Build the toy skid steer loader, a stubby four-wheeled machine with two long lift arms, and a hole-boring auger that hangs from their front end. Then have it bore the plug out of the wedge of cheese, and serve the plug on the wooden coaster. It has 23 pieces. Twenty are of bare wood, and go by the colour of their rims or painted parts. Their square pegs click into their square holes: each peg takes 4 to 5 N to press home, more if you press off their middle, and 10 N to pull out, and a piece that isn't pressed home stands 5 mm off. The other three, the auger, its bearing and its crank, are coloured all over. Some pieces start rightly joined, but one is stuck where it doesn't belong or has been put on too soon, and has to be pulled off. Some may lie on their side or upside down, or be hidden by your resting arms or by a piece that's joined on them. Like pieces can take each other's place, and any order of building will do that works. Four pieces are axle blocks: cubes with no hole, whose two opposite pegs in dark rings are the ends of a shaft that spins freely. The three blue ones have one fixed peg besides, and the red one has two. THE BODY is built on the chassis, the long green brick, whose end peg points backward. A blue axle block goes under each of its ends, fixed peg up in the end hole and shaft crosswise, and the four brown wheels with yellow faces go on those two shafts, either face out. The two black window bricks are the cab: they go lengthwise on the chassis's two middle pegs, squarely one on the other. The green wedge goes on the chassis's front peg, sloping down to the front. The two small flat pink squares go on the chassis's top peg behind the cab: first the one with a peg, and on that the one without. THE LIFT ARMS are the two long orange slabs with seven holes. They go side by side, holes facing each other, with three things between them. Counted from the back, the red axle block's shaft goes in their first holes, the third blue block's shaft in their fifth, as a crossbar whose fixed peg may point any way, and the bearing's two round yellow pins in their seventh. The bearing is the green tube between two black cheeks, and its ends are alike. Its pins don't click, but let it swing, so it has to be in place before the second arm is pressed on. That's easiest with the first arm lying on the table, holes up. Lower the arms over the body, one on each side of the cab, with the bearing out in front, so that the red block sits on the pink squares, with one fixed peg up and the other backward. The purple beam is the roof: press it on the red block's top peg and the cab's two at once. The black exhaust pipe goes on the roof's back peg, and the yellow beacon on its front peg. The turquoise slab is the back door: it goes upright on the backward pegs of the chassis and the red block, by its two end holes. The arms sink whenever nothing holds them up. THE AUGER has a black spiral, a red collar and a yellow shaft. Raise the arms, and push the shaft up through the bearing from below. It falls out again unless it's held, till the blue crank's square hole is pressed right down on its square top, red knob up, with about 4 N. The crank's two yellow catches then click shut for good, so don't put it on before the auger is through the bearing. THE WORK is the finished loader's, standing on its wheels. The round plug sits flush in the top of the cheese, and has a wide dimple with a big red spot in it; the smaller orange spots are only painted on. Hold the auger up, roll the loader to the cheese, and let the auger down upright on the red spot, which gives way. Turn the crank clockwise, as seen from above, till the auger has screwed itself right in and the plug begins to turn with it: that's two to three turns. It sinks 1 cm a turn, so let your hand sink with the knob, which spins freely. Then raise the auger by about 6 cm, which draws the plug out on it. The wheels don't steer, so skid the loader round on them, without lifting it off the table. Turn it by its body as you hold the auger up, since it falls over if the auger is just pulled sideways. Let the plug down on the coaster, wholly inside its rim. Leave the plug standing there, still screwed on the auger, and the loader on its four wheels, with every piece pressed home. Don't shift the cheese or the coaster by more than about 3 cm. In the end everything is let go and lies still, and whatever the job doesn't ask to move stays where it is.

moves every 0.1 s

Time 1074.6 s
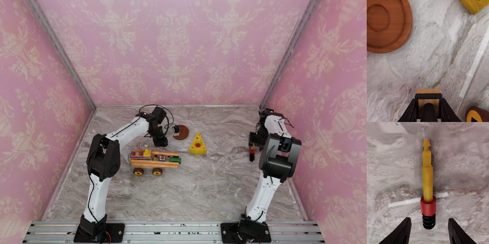C550 R596705374500600500597500474052 L474704384526596510529502404030

L490459490497506501490
L488456487497507501490
L487451488499507500490
L485449486499507499490
L484448484499507499490
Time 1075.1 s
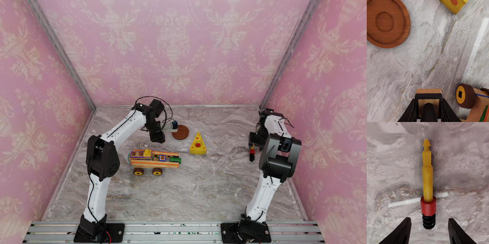C550 R596705374500600500597500474052 L471692382524597505523500403030

L483445481500507498490
L482443478501507497490
L480445474501507497490
L479445472501508497490
L477449470501508496490
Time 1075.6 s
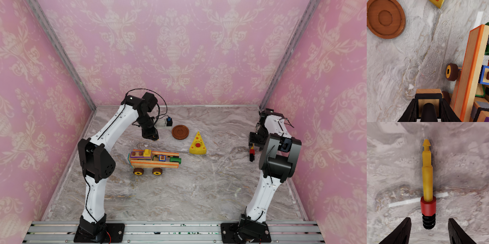C550 R596705374500600500597500474052 L465679377523597503517499401030

L475453468501508496490
L473459465501508496490
L471466462500508497490
L471476460499508497490
L471483461499508497490
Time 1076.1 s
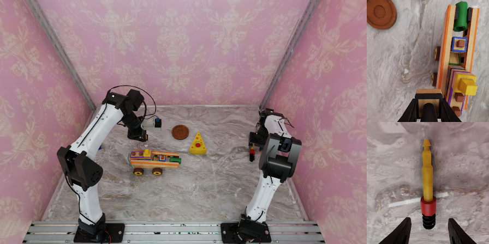C550 R596705374500600500597500474052 L454667366523597502509500400030

L481487471500506497490
L484492474501506497490
L486495477501506496490
L484499477501506496490
L490494485503504495490
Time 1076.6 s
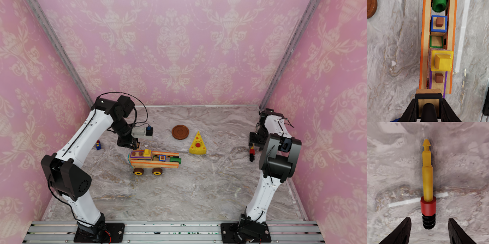C550 R596705374500600500597500474052 L446668357522598498504497400030

L494496490504504495490
L498498492503504495490
L498501492502504495490
L497500493502503495490
L498497494503502495490
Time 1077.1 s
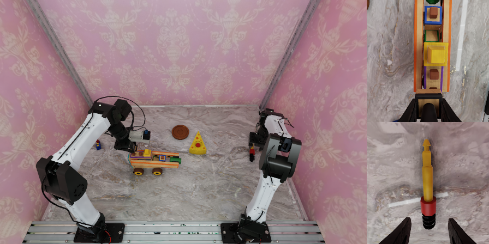C550 R596705374500600500597500474052 L443671354522597497501497400031

L499496493504502495490
L499496493504503495490
L499497493503503496490
L499496495502502496490
L500495495502502496490
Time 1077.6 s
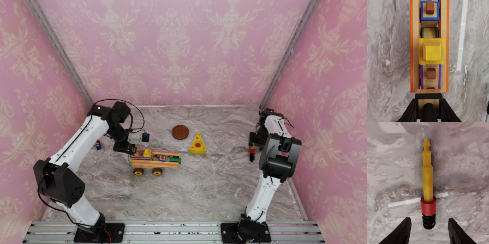C550 R596705374500600500597500474052 L443672353523597498499498400030

L500494495502501496490
L501494495502501496490
L501493495502501496490
L501492495502501496490
L501492495502501496490
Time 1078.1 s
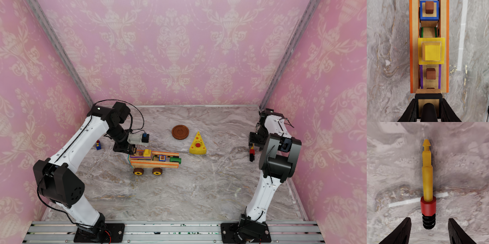C550 R596705374500600500597500474052 L442672353523597498499498400030

L501492496502501496490
L501495497501500497490
hold
hold
hold
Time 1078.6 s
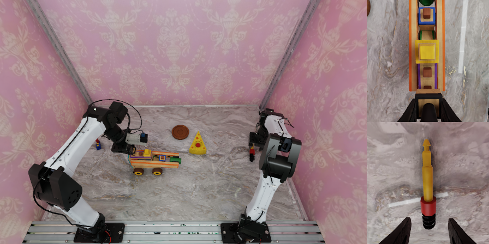C550 R596705374500600500597500474052 L443670352526596500499500400030

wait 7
L500504501
L499507502
L499509502
L500506502
L500503502
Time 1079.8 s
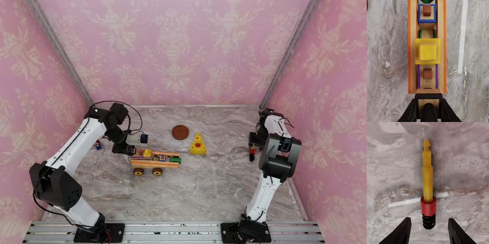C550 R596705374500600500597500474052 L443672352526596499499500400030

hold
hold
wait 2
L500503500
L500505500
L500505500
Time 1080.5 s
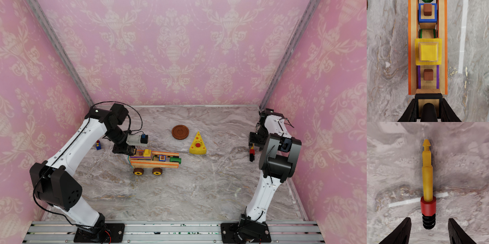C550 R596705374500600500597500474052 L443674352526596499499499400030

L500503501
L500502501
L500503501
L500505500
L499506500
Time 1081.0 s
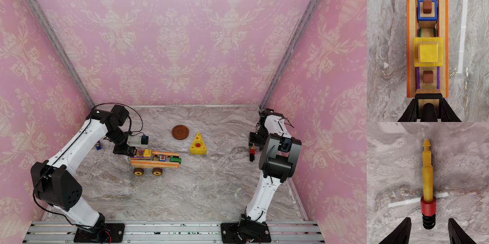C550 R596705374500600500597500474052 L443675352526596499499499400030

L499507499
L498509499500500501490
L498508499
L498506499
L498505499
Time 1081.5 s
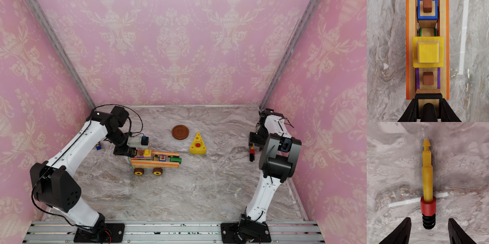C550 R596705374500600500597500474052 L443676352527596500499500400030

L498505499
L498505499
L498505499
L498505499
L498505499
L498505499
L498505499
L498505499
L498505499
L498505499
L498505499
R500508500 L499503500499500501514
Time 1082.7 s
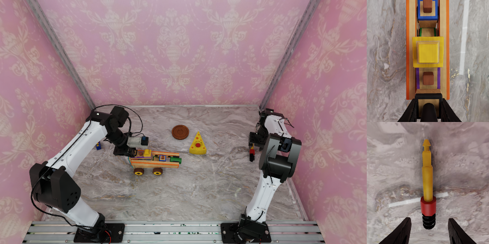C550 R596705374500600500597500474052 L443677352527596500499500400032

R500515500 L500500500500500500500
R500522499 L500499500500500500514
R499526498 L500496502501500500505
R499524498 L500496502
R500520499 L500496502
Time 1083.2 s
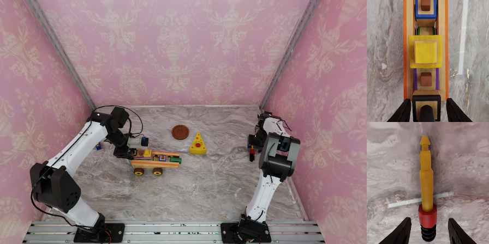C550 R596711374500600499597500474052 L443677352527596499499499400047

R500516499 L500496502
R500515499 L500496502
R499513498 L500496502
R499511497 L500496502
R498509496 L500496502
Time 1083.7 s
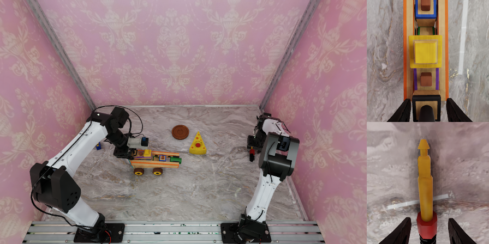C550 R596713375500600501597500474052 L443677352527596499499500400047

R498508496 L501499502
R499506496 L501503502
R499503498 L501507501500500501500
L501507501
L501507500
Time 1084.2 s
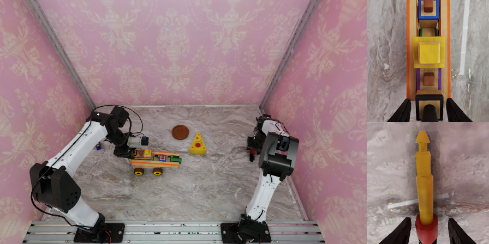C550 R596715374500600499597500474052 L443677353528596501499501400047

L499507499
L499507499
L499507499
L499507499
L499506499
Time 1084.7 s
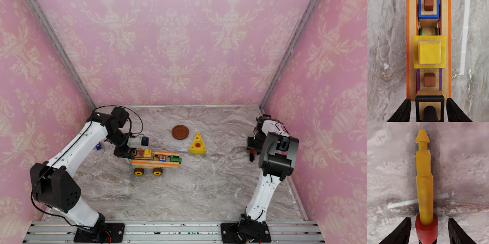C550 R596715374500600499597500474052 L443678353527596501499501400047

L500505499
L500503500
hold
hold
hold
hold
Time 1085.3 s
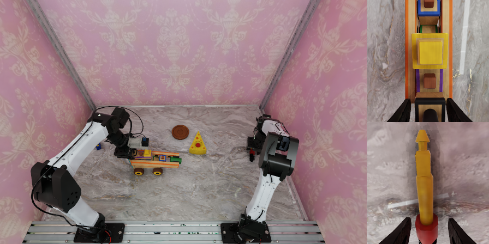C550 R596715374500600499597500474052 L443679353526596500499500400047

R500500500500500500464 L500500499500500500477
R500500500500500500464 L500500499500500500477
R500500500500500500481 L501500499500500500487
R500500500500500499490 L501500500500500500494
R500500500500500499490 L501500500500500500494
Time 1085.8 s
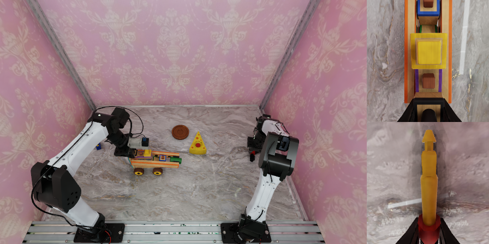C550 R596715374500600499597500474026 L443679353526596500499500400031

R500500500500500499490 L500500500500500500494
L500500500500500500504
hold
R500487500
R500475500
R491470498501492501490
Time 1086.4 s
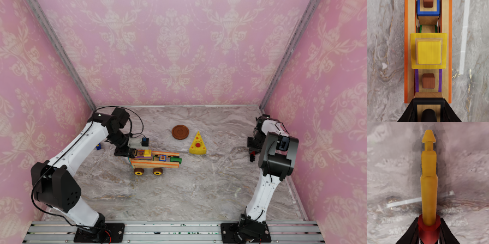C550 R595714373500600497597500475026 L443679352526596500499500400031

R483465497503484501490
R474465496506477501490
R469465494507473501490
R466470492507472502490
R467476492506471503490
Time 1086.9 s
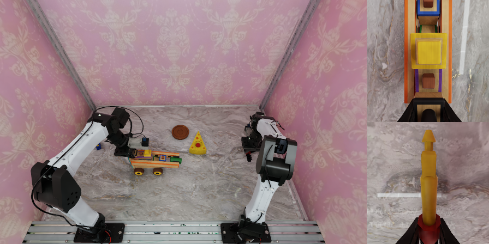C550 R586707371499600499600501498026 L443679352526596500499500400031

R467480492506471503490
R467481493506471503490
R466480494507471503490
R466480496508471504490
R466481496508472504490
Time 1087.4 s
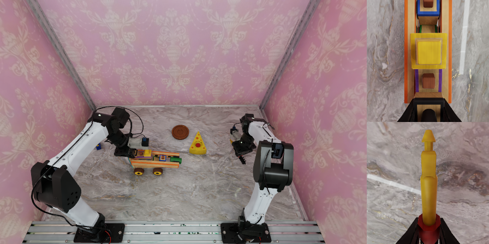C550 R572705365496600500593504536026 L443679352526596500499500400031

R466482495507472504490
R465484495507471504490
R464484494507471504490
R464485494507471505490
R464485494507472505490
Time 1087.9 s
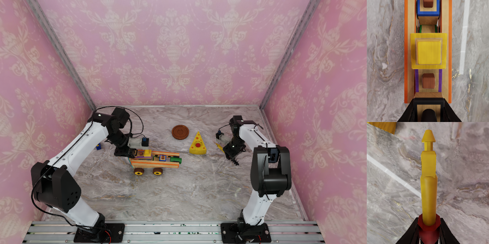C550 R558703361493600500575505566026 L443679352526596500499500400031

R464486494507472505490
R464487494507472505490
R464487494507472505490
R464488494507472505490
R464488494507472505490
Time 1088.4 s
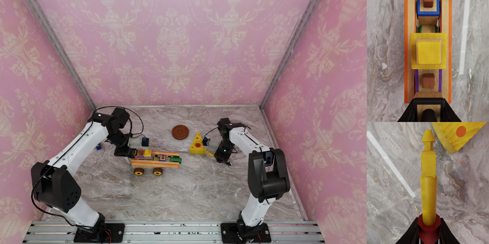C550 R544702357490599500548505588026 L443679352526596500499500400031

R463489493506472506490
R465490494506474506490
R469491495506476506490
R474491497505480505490
R483490500505486505490
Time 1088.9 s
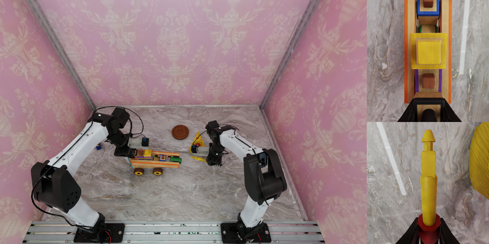C550 R533703354487599499520503598026 L443679352526596500499500400031

R485490501504489505490
R486492501504490505490
R485492500504490505490
R485493500503490505490
R488493501503493504490
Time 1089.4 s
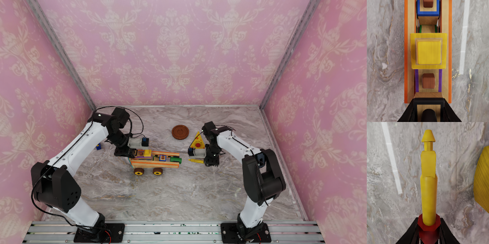C550 R530703353486599499509502600026 L443679352526596500499500400031

R489493501503493504490
R488494500502493504490
R489495500502493504490
R491495501502495504490
R493495501502496504490
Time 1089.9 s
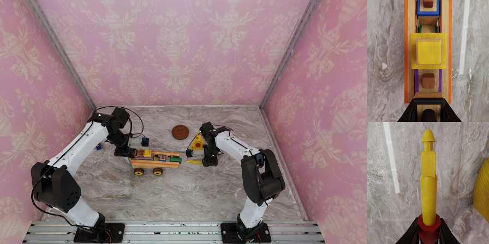C550 R527703352485599500503501600026 L443679352526596500499500400031

R494495501501497503490
R494494501501497503490
R494494501501498503490
R495494502501498503490
R495494502501499503490
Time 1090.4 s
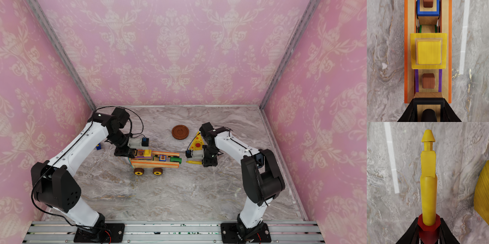C550 R527703352484599499501501600026 L443679352526596500499500400031

R496494502501499503490
R497494503
R498494504
R499495504
R500496503
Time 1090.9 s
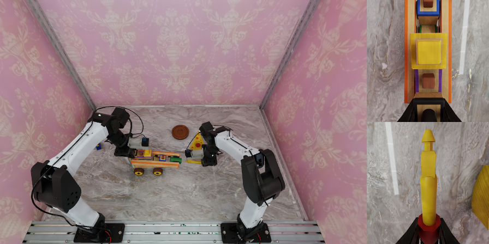C550 R525703353482598499500501600026 L443679352526596500499500400031

R501497502
R501498501
R500498501
R500498501
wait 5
R494503499500500505490
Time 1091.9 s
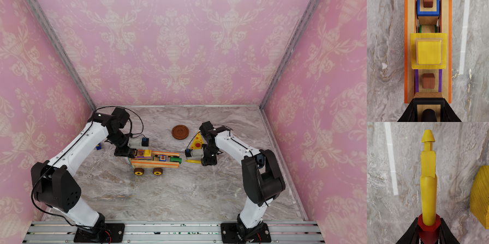C550 R525702353482598500500500600026 L443679352526596500499500400031

R487506498500501510490
R484505497500501509490
R484505495499500506490
R485503496499501503490
R483502496
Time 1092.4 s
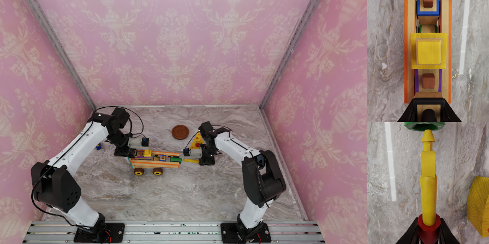C550 R521702353475597502500498600026 L443679352526596500499500400031

R478500496
R473497498
R467495500
R467497500
R474503498496502500490
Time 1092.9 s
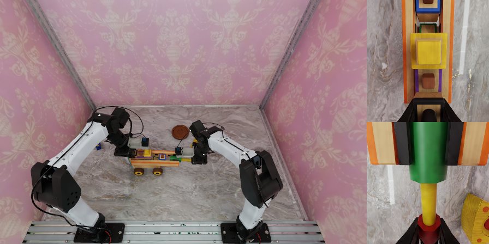C550 R511697353473596504499496600026 L442679352526596500499500400031

R479506498495502499490
R482501498496501506490
R486497499497501512490
R487498499497501517490
R484499498498500521490
